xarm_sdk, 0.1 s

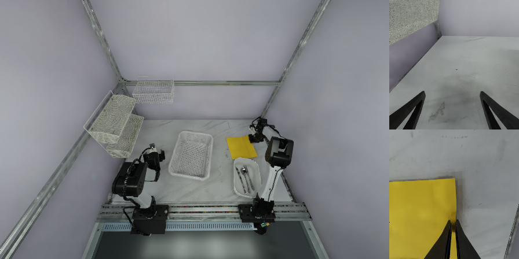R 480 -410 34, 26 1 -97, 7 -100 1, 8. L 365 347 69, 86 31 -40, 29 -95 -11, 94. Camera -128 59 900, 65 -1 -76, -1 -100 1
right.set_servo_cartesian([480.3, -410.1, 34.1, 179.2, -15.1, 4.5])
right.set_gripper_position(76)
left.set_servo_cartesian([364.6, 347.3, 69.4, -164.2, -65.6, 2.4])
left.set_gripper_position(850)

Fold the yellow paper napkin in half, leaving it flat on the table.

right.set_servo_cartesian([482.5, -435.5, 34.9, 179.9, -14.4, 5.8])
right.set_gripper_position(0)
left.set_servo_cartesian([364.6, 347.3, 69.5, -164.2, -65.6, 2.4])
